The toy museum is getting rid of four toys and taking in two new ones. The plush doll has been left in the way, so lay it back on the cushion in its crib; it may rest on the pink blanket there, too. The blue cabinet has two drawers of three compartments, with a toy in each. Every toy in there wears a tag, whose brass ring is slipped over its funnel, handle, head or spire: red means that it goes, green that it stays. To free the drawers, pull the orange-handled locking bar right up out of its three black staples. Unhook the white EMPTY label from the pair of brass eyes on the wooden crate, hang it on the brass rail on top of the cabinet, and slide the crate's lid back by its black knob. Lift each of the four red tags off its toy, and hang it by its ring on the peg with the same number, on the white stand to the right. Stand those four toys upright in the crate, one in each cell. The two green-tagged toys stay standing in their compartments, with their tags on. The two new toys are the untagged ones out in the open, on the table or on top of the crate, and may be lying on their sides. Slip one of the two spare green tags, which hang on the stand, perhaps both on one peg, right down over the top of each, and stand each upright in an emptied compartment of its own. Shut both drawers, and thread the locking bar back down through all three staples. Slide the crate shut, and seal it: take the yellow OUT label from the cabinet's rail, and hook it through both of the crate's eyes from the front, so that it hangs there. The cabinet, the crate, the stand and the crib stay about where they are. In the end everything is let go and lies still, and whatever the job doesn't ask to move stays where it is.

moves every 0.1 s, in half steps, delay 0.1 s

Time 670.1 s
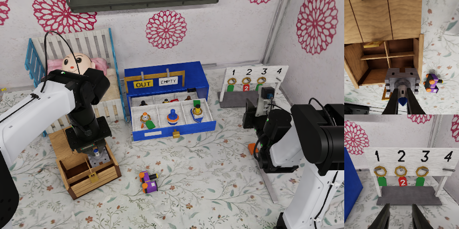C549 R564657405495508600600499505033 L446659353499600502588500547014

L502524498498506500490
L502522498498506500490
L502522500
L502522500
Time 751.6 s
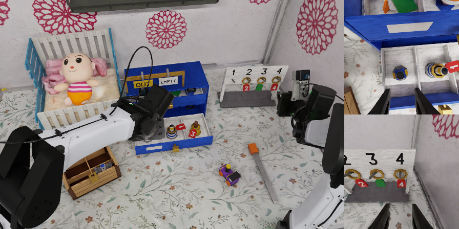C549 R590654411496529595600500505034 L479667381494582557599499512037

L495500505
L496500501
hold
hold
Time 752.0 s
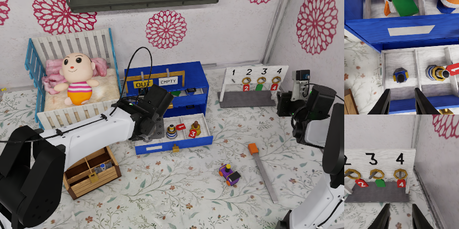C549 R590654411496529595600500505034 L478667382493581558599499512037

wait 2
L504492499
L510482500501498496500
L512474490498486498500
L516466478498472498500
L520460477499464496500
L523466472499462496500
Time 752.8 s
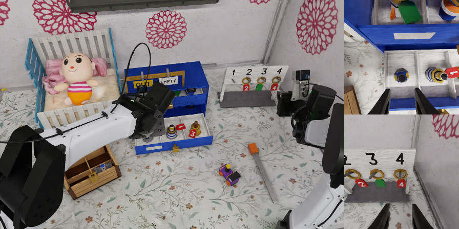C549 R590654411496529595600500505034 L479664382490581558598499519037

L505490483496472499500
L487510492496480501500
L478520498495488503500
L479520504495492503500
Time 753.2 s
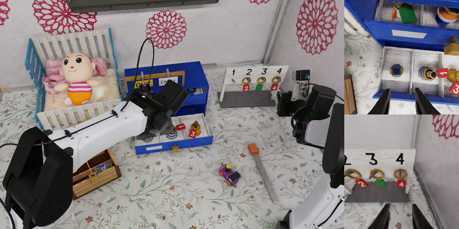C549 R590654411496529595600500505034 L482662380484581556595497530037

L481518505495494503500
L487520504
L493520505
L495520505
